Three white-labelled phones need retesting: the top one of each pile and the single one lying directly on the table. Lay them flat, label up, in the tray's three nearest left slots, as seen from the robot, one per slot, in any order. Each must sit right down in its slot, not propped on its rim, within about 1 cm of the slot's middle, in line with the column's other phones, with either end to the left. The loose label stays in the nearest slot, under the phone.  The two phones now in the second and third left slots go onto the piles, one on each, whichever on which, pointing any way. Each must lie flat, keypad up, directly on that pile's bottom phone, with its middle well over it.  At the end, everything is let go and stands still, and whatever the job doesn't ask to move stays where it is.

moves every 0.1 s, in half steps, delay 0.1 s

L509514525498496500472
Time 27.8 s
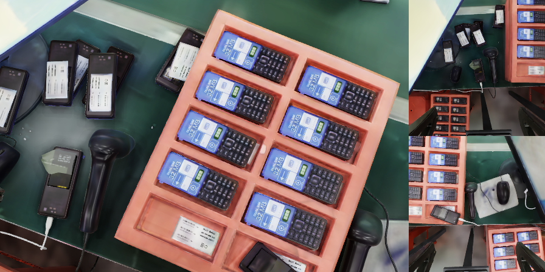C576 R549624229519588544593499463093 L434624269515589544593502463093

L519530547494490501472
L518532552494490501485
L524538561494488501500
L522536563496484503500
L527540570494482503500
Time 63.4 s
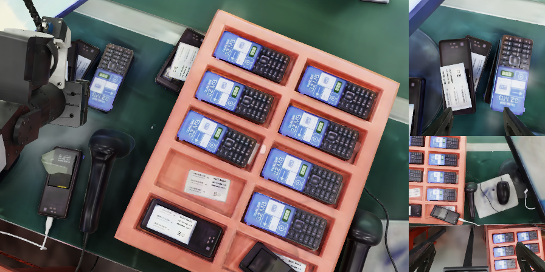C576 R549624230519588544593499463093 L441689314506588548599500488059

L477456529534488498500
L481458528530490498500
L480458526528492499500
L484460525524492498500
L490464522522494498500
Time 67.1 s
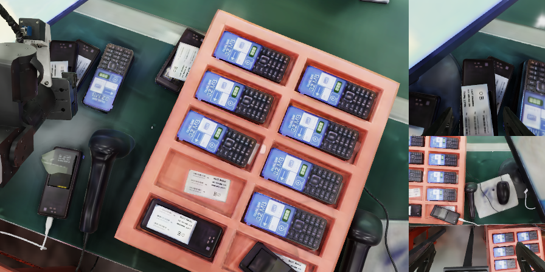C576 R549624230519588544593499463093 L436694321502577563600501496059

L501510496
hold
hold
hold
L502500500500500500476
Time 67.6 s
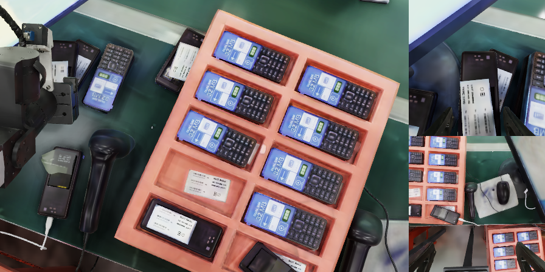C576 R549624230519588544593499463093 L436695320502578562600501496059

L502500500500500500476
L502500500500500500487
L500500500500500500490
L500500500500500500490
L500500500500500500490
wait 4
L500490500
L500478500
L500458488500514500490
L500438478500526500490
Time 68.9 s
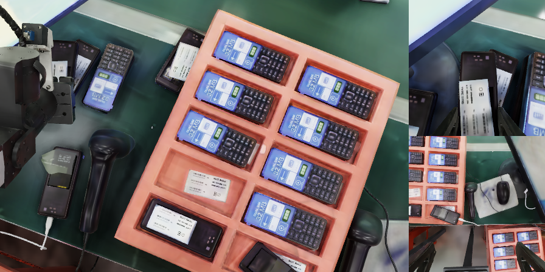C576 R549624230519588544593499463093 L436695320502578562600501495046

L506420466500542500490
L509408462502550498490
L522410457504556497490
L534420451502560498490
L545428447502562498490
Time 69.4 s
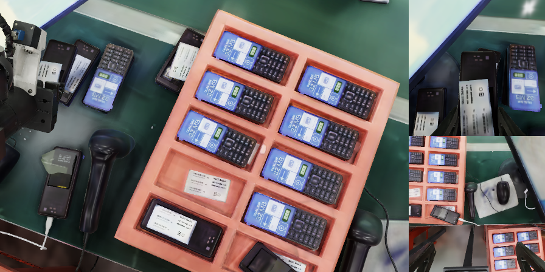C576 R549624230519588544593499463093 L436683314517579559595502470046

L551432446501564496490
L557434449503564495490
L564434451505562495490
L569436457507562495490
L573440458507562495490
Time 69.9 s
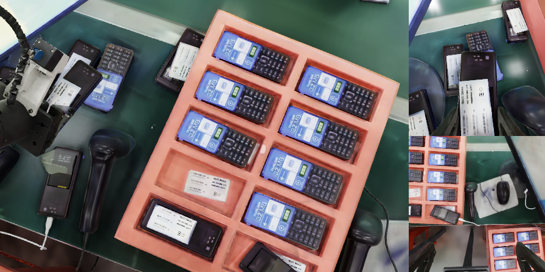C576 R549624230519588544593499463093 L442680306534581548581499442046

L582444458507564493490
L585450456507564493490
L585456454506564491490
L583466452504562491490
L581472452502562491490
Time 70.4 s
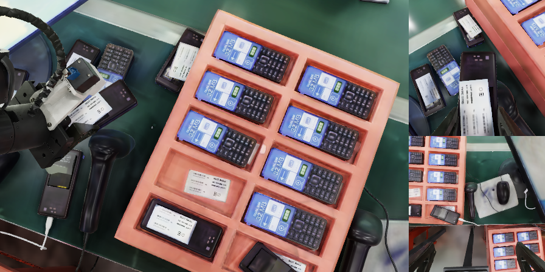C576 R549624230519588544593499463093 L456675298551580533554501416046

L581476452500562492490
L580478450499562492490
L580476448499562492490
L577476445497562493490
L575476443497562493490
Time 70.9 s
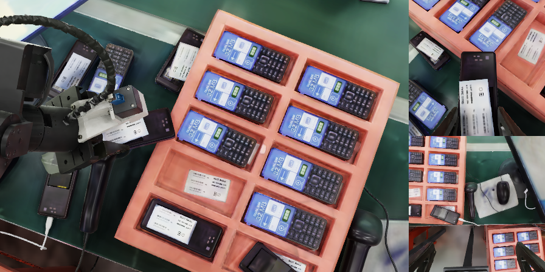C576 R549624230519588544593499463093 L469675292559580513520501402046

L574478441494560491490
L572478440494558491490
L552478450492544491490
L546476453492540491490
L541474456492536491490
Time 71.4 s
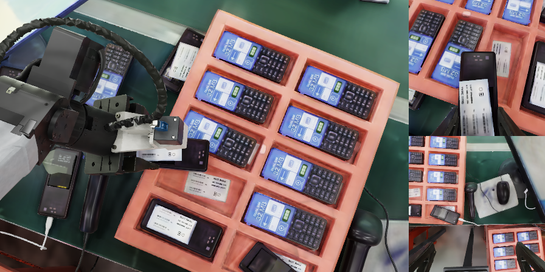C576 R549624230519588544593499463093 L479675287560580496491502400046

L543476457492534491490
L539478458490528492490
L531480462490526492490
L526482467490522492490
L527482469490520492490
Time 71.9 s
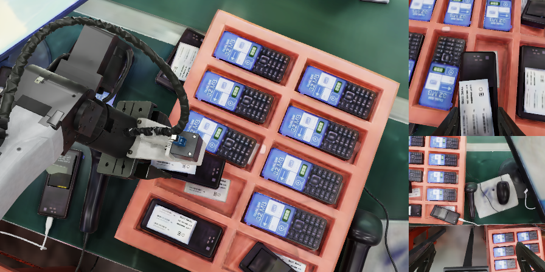C576 R549624230519588544593499463093 L484675284558580486474502403046

L526482467490520492490
L526482467490520492490
L527482469490520492490
L521480472490514492490
L517478472488510492490
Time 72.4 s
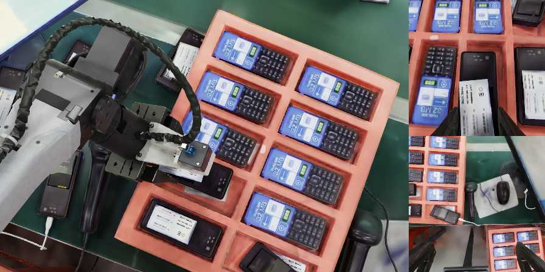C576 R549624230519588544593499463093 L488677282557580480464503407046

L514476475489506494490
L512476475489504494490
L512476477489504494490
L512478477489504494490
L511480482491502494490
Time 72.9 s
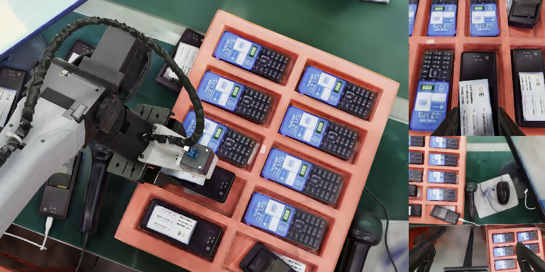C576 R549624230519588544593499463093 L488676281557580478462502407046

L507486484493502495490
L502494489493500497490
L499496496
hold
hold
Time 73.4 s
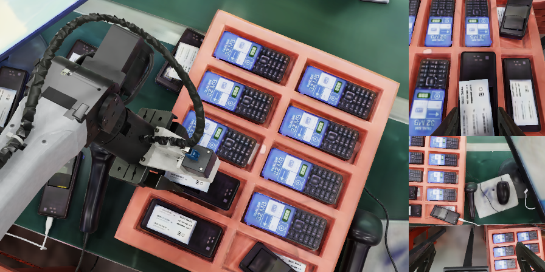C576 R549624230519588544593499463093 L489674278558577474461498408046

L499500504
L499500504
L499502504
L499502504
L499502504
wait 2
L502506502502500498490
L504510501501502496490
L504518499
L502524498
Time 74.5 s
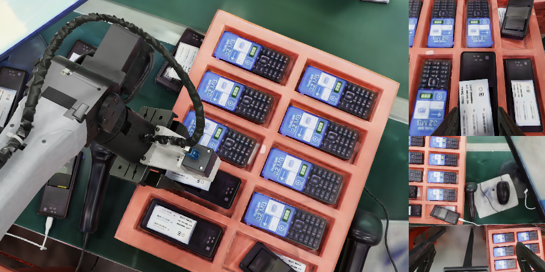C576 R549624230519588544593499463093 L490674279559577475461500408046

L499530494
L499532492
L498532490
L499530492
L497524493
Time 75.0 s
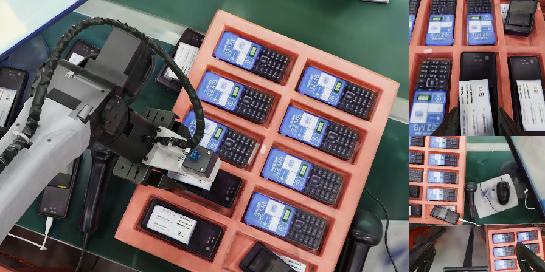C576 R549624230519588544593499463093 L490677279560576475460501408046

L497520493
L498516490
L498514488
L496514489
L496512489
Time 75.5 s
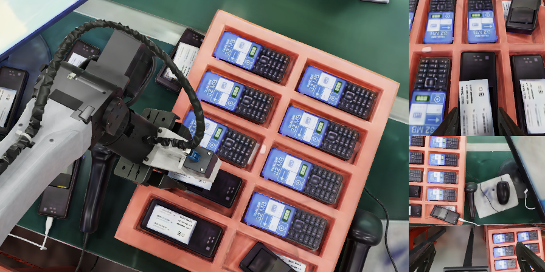C576 R549624230519588544593499463093 L490678280560576475460501408046

L496510491
L499504494
hold
hold
hold
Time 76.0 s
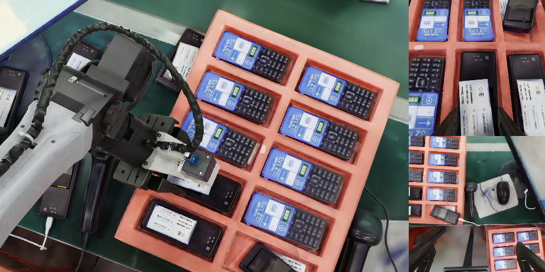C576 R549624230519588544593499463093 L490680278560576474460499408046

L500500500500500500514
L500500500500500500506
hold
hold
hold
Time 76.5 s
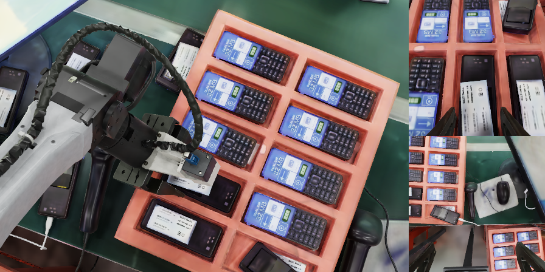C576 R549624230519588544593499463093 L490679278560575474460499408052

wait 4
L504482511503500506500
L510462521504500509500
L523462545510502519500
L528474554511502524500
L527496544507502527500
L514514530501500528507
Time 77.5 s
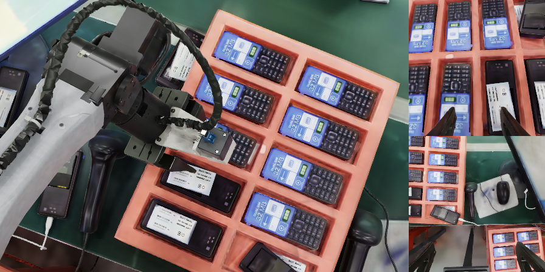C576 R549624230519588544593499463093 L496673288556580479458506409052

L504518522499498529507
L502512520500498524500
L501508516502498520500
L500506510501498518500
L497510505501498516491
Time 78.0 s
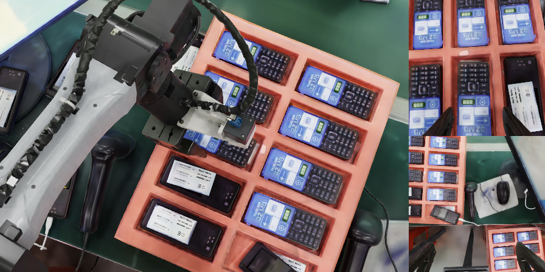C576 R549624230519588544593499463093 L498676293549585480457503410057

L498516502501498514491
L498518500500498512494
L501520504502498512500
L501516504502496510500
L501510504503496507500
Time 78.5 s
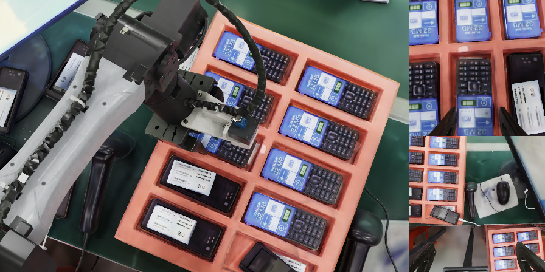C576 R549624230519588544593499463093 L498678293545587480456501410050

L501506504503498506500
L501506504503498506500
L498504502501498506500
L498504502501498506500
L500504502
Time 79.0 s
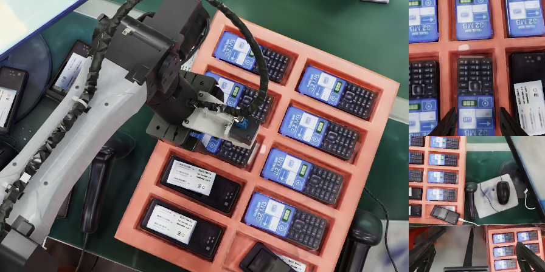C576 R549624230519588544593499463093 L498679293543588481457501410050

hold
hold
hold
L500496500
L500496500
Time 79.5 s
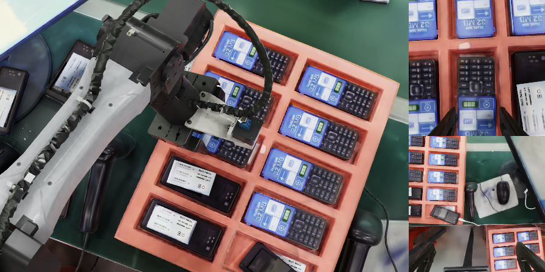C576 R549624230519588544593499463093 L498679294542589481457501410050

hold
hold
hold
hold
hold
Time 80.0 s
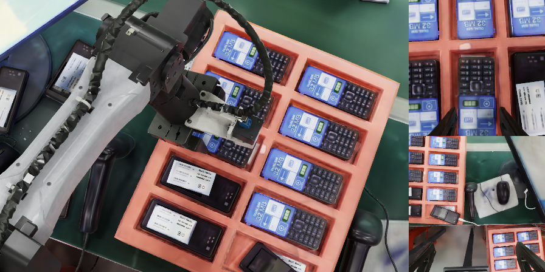C576 R549624230519588544593499463093 L498679294542589481457501410050

hold
L500504500
L500508500
L500510500
L500512500498500502500
L498514500
L498514502
L495508505
L491510508500498500500
L489510508
L488510510500496500500
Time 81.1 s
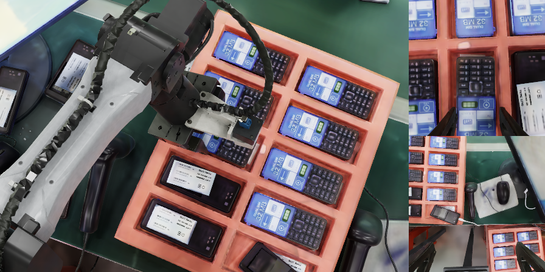C576 R549624230519588544593499463093 L498680294542589480457500410050

L489512508
L487514508
L487516508498496502500
L485518507
L485518507
L485518507
L485518507
L485518507
L485516507
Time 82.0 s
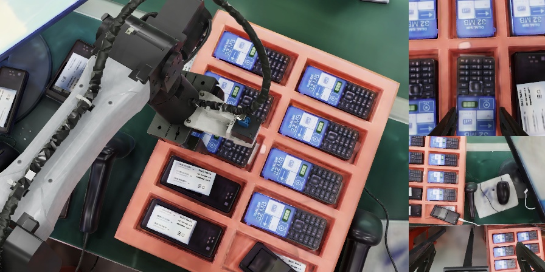C576 R549624230519588544593499463093 L498680294543588479458499409050

L487516507
L485516507501498506500
L485516507501498506500
L487516507501498506500
L487516507503500506500
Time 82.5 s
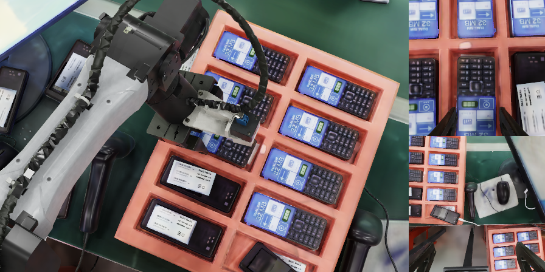C576 R549624230519588544593499463093 L498680294544587479459499409050

L489516506503500506500
L493500505502500502500
L497486505504500499500
L495486507
L492488510
L490492510
L488494510502500502500
L486498511
L484502511
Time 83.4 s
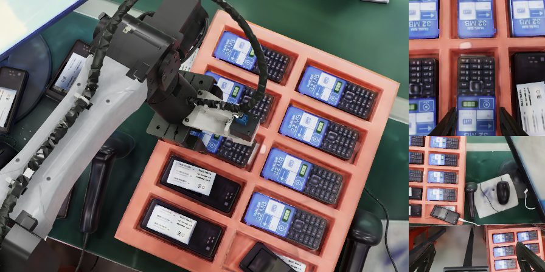C576 R549624230519588544593499463093 L498680294544587479459499409050

L485506509500500502500
L489508506
L491512504499502504500
L491518504
L491518504
